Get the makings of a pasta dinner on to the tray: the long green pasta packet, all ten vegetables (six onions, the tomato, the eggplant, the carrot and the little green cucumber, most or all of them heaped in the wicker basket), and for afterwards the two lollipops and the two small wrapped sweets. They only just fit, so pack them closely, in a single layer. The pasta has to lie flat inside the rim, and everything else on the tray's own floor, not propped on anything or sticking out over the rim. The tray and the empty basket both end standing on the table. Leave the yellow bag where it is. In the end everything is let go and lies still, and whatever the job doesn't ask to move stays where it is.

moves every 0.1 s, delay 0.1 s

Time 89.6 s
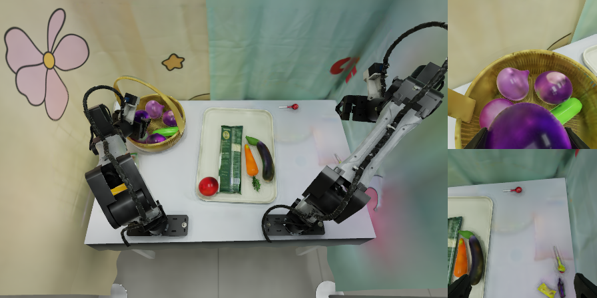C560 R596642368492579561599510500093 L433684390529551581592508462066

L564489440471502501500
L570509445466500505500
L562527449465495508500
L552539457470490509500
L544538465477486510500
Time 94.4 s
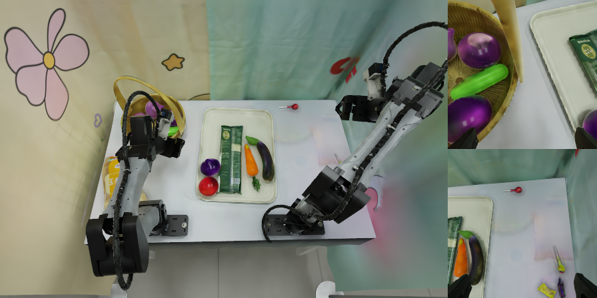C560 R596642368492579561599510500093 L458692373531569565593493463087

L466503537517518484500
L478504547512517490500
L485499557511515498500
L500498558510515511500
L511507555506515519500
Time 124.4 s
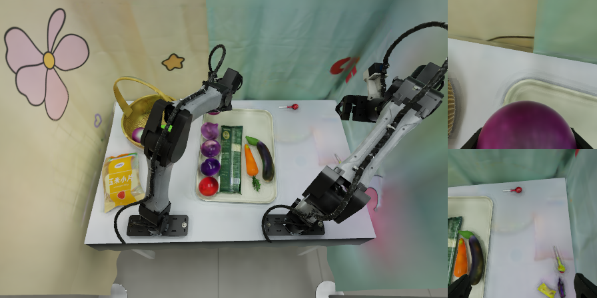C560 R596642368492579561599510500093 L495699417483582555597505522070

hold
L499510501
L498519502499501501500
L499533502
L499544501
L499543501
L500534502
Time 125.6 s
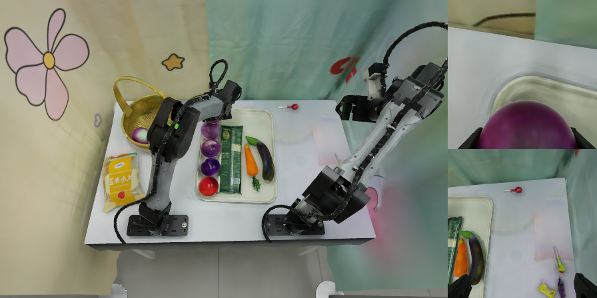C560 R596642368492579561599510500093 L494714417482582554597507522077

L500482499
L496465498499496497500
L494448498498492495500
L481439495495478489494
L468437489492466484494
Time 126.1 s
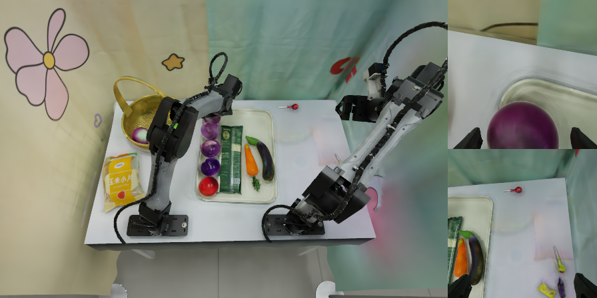C560 R596642368492579561599510500093 L494707419480584551596507526078

L456452485488455482489
L449470480485448482492
L445494478483445484489
L444515477481444485493
L442527472482444487495
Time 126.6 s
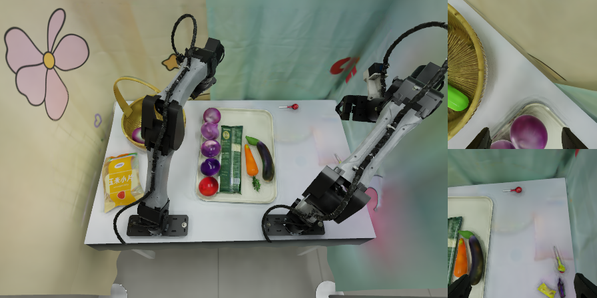C560 R596642368492579561599510500093 L475686424475590536567490573062

L442526470486444489500
L451527461489448493500
L461529458491453496500
L476538454486461501500
L487539454483466505500
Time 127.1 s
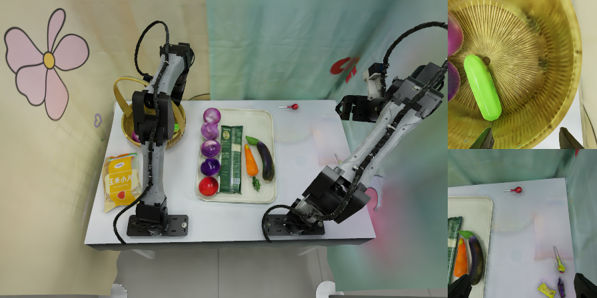C560 R596642368492579561599510500093 L451698415469595504509499600059

L494532465486476505500
L494534469486483504500
L495523475489490503500
L496511481492493502500
L497504486495496501500
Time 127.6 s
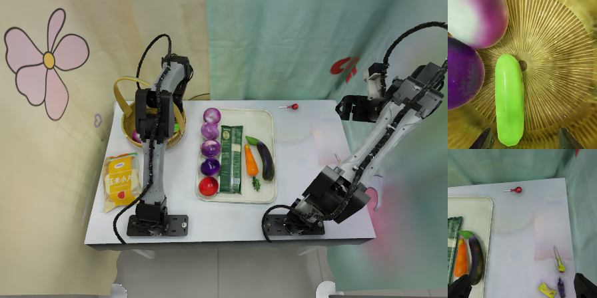C560 R596642368492579561599510500093 L448708408466593486485509598059

L498504486494497501500
L498504486494497501500
L498503487494497501500
L498503487494498501500
L498503490495499501500
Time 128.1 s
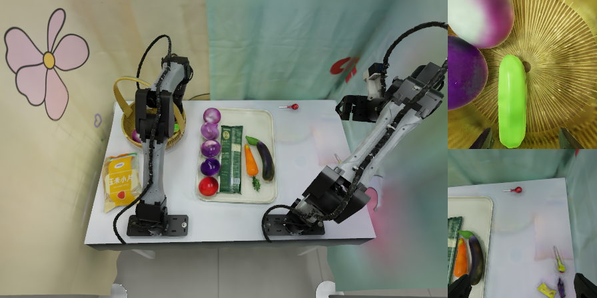C560 R596642368492579561599510500093 L448709406466593484483510598059

L499503493497499500500
L500502497
L500500499
hold
hold
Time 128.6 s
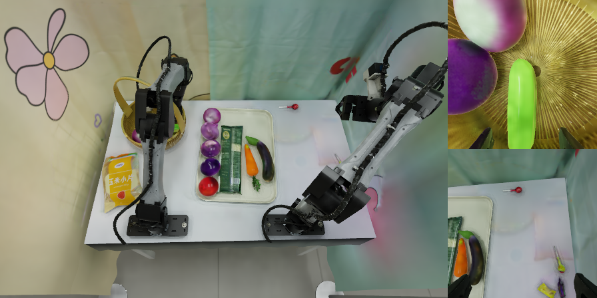C560 R596642368492579561599510500093 L447710404466592481481514597059

L499507498500501498494
L498515495500502496494
L495524494500502496494
L495525500504502496500
L497518508507502496500
L499511511508502496500
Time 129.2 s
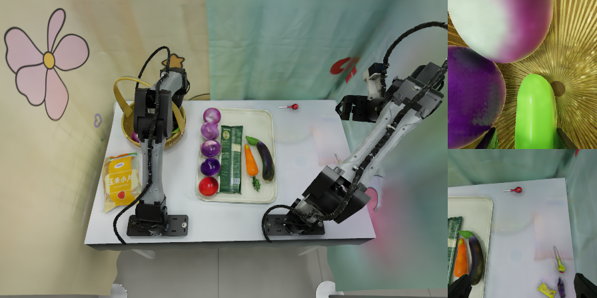C560 R596642368492579561599510500093 L444719398466590473481521596051

L500502512508502497500
L500501512508502497500
L500501512507501497500
L500501513507501497500
L500501513507501497494
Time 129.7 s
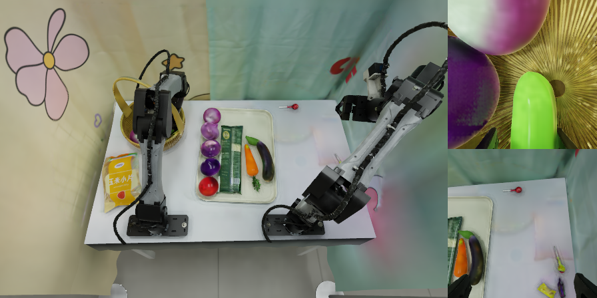C560 R596642368492579561599510500093 L444721398466591475482520596051

L500502512506501497494
L501502511506501497488
L501501509504500498488
L501491506503501498488
L500480505501502497488
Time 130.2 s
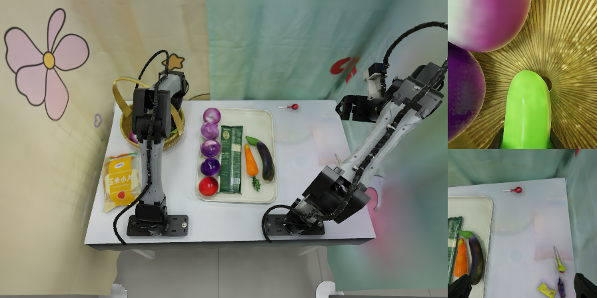C560 R596642368492579561599510500093 L444721400467592480484516597034

L497465512501512493488
L493452520501522490488
L495439527502535487488
L500432530503545485494
L518431527505549487494
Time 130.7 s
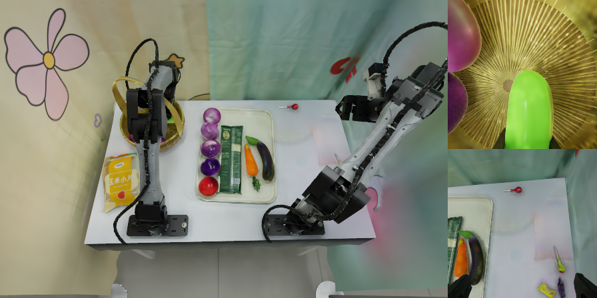C560 R596642368492579561599510500093 L441712410475596489504512599030

L534434522506549489494
L560444512507545491504
L579451507510542493500
L596464499511539494500
L602472496513535494500
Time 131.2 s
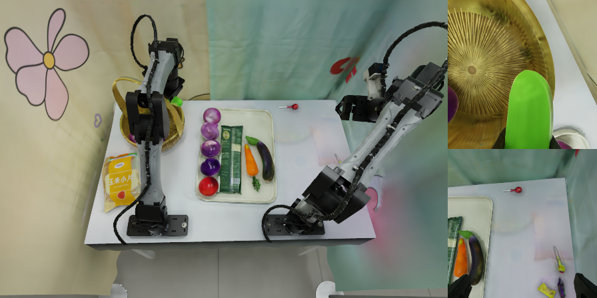C560 R596642368492579561599510500093 L456694419487599509555499584030

L599485496513532494500
L596494498513530494500
L595502500512532495500
L596504501513534495500
L597507501513537496500
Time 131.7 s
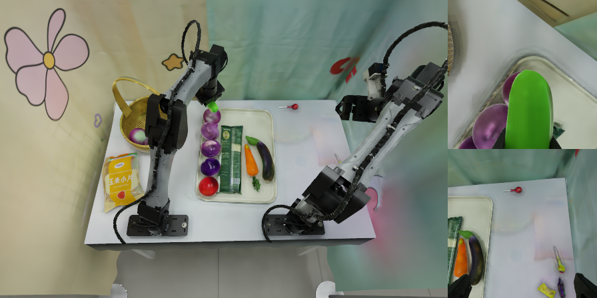C560 R596642368492579561599510500093 L494694415500598522585488552030

L597516500512539497500
L596525498511541500500
L597528498512543501500
L588521499514540500500
L580513500516537499500
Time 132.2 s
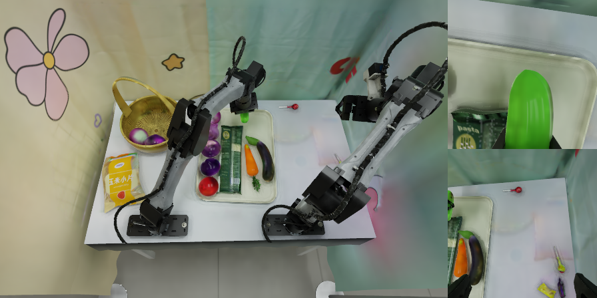C560 R596642368492579561599510500093 L529704410514595527599484504030

L559507502514528498500
L545504504512520497500
L530500505508512497500
L521497505506507497500
L517497502504504498500
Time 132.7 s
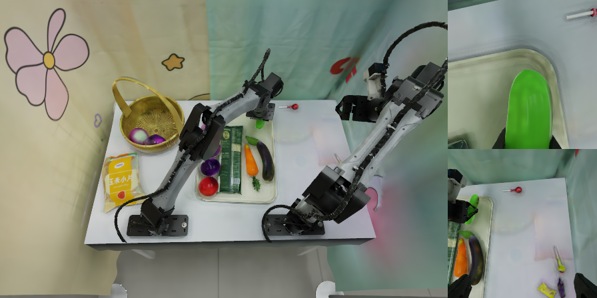C560 R596642368492579561599510500093 L545710409523592531595486474030

L516497501503503498500
L515497501503503498500
L514496501503502498500
L511496501503502498500
L509496500502501498500
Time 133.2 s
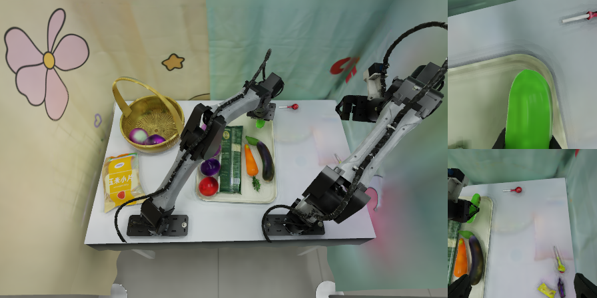C560 R596642368492579561599510500093 L546710410524592532595485472030

L507497499
L504498500
hold
hold
L498501500
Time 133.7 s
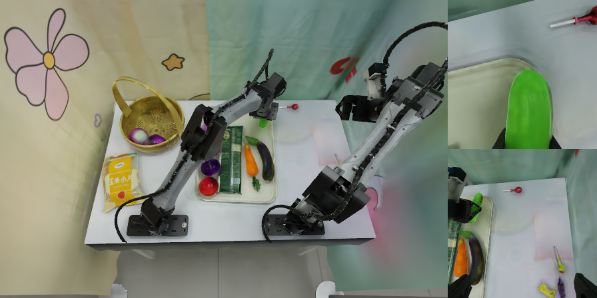C560 R596642368492579561599510500093 L549709410526591534594484470030

L498501500
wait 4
L499507498499497500500
L498514497499494500500
L498525497499494500500
L497534497499494501500
L499530498500496501500
L502525499
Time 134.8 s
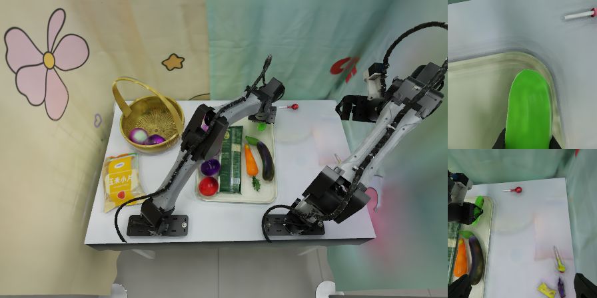C560 R596642368492579561599510500093 L547715409524591534596484475030

L502516500
L501509500
L500505499501500500514
L499504498500500501509
L496495497500500501505
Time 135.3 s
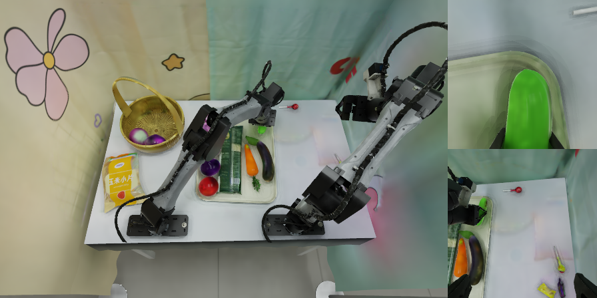C560 R596642368492579561599510500093 L548719409524591535596483476037

L495485497
L492476496
L489468495
L482458492503501500500
L477449489505503499500
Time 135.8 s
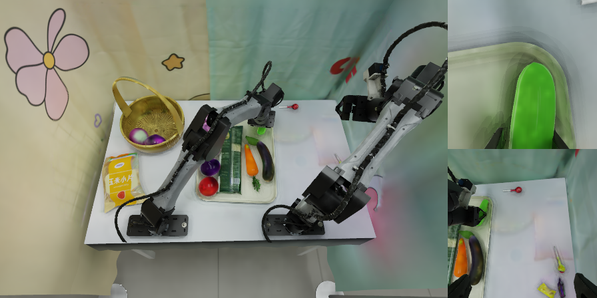C560 R596642368492579561599510500093 L547719408522592533596485477040

L467446482508505499515
L461447482510506498515
L448452477512507499528
L441455475514509499520
L434458471515510500518
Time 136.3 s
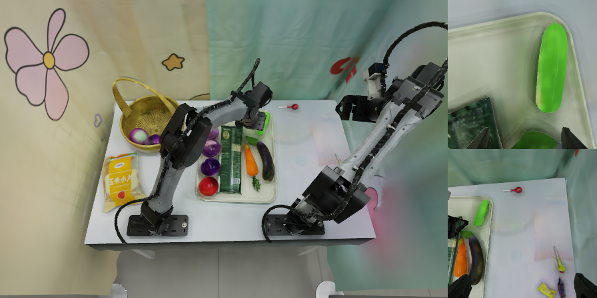C560 R596642368492579561599510500093 L531706396523591535595487470068

L432460470517512500509
L431464470517512501505
L430470468516513503500
L430475468514514504500
L430481467513514505500
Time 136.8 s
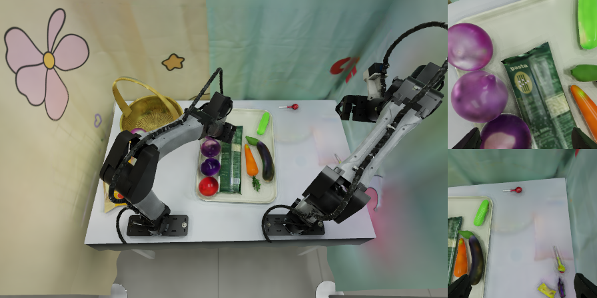C560 R596642368492579561599510500093 L501695382524585546591496460081

L431486469510514506500
L433492468507515507500
L437498471503516507500
L442503471499516507500
L442506474496517506500
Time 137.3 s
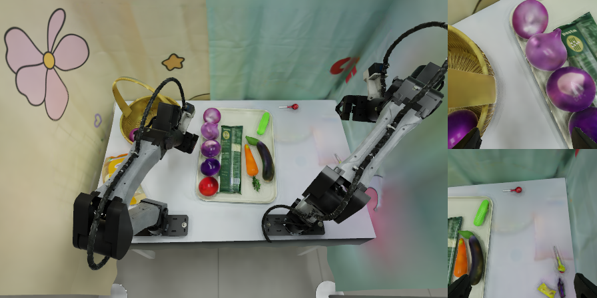C560 R596642368492579561599510500093 L469690373522581555589507454081

L442508475493518505500
L441509483489517503500
L444506492487517502500
L453504505487515503500
L460506509485513503500
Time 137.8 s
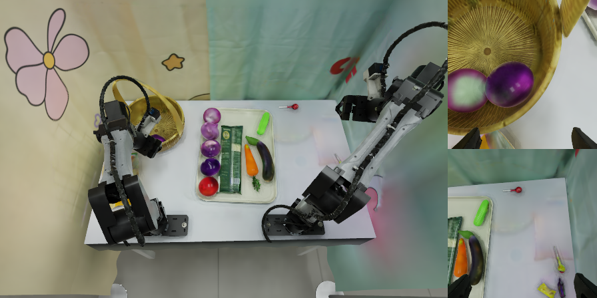C560 R596642368492579561599510500093 L438695369518590540586505449081

L471503513487511505500
L474501516487508508500
L480501519488507511500
L485500522488507513500
L492500522490507513500
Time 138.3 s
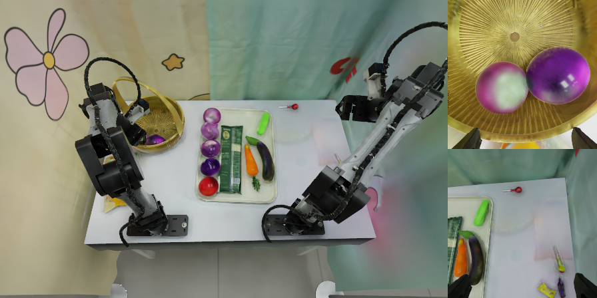C560 R596642368492579561599510500093 L425698380512597523580504440081

L496501519491507512500
L498504509493504508500
L498506503495502505500
L500504497496501503500
L502502497
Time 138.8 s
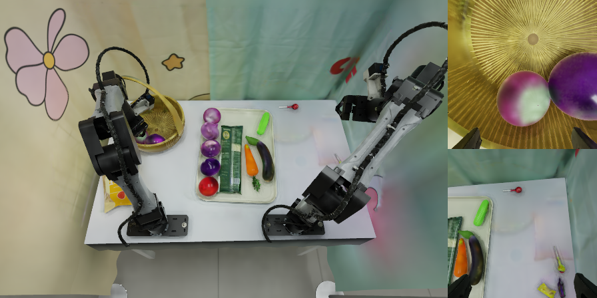C560 R596642368492579561599510500093 L423701387501599514575509435081

L504500497
L505499497
L505499497
L506499497
L505499498
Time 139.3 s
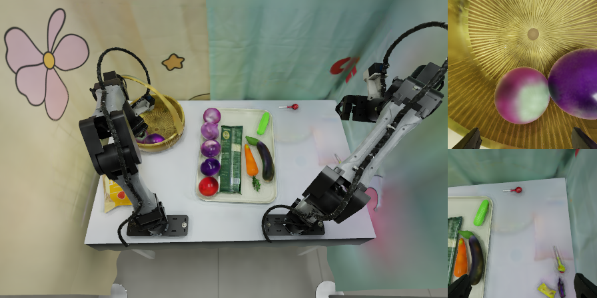C560 R596642368492579561599510500093 L422701387499599513575509434081

L503499498
L502499499
hold
hold
hold
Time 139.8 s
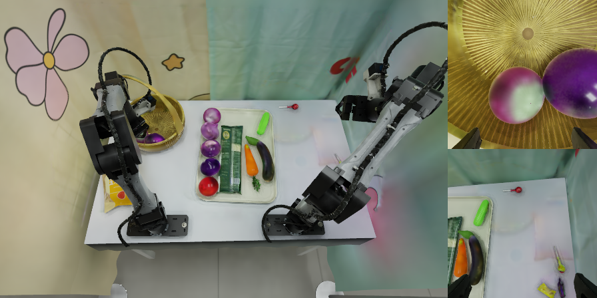C560 R596642368492579561599510500093 L423701386500599512574508434081

hold
L499507507
L498516512501501499500
L498529514
L498538513
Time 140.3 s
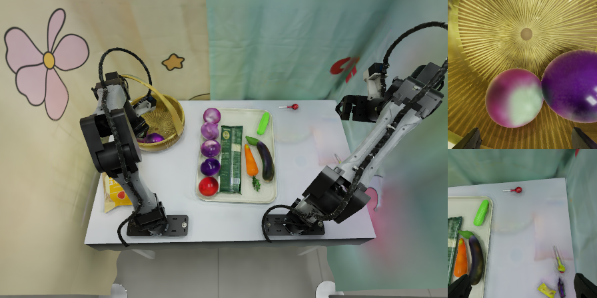C560 R596642368492579561599510500093 L423704387501599511574506433081

L499537511
L500537507
L502536504
L505533497497501498500
L504518496498501498494
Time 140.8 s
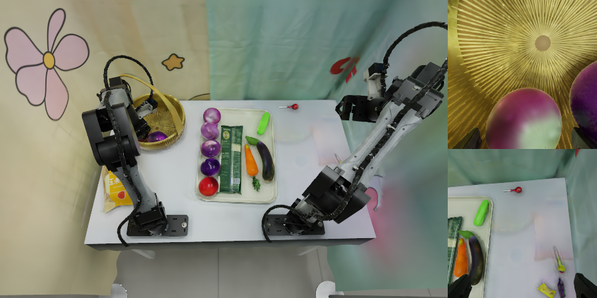C560 R596642368492579561599510500093 L422713391500599513574509433081

L502505499502500500494
L501504498501500500488
L501504496500500500488
L501494497501501500488
L501485497501501499488
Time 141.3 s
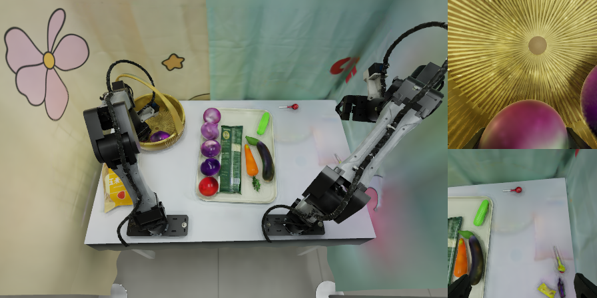C560 R596642368492579561599510500093 L423716391501599512574508433067

L500479497503503498488
L498474498506505498488
L498477501506505499494
L496483501505503500494
L496490500502502500494
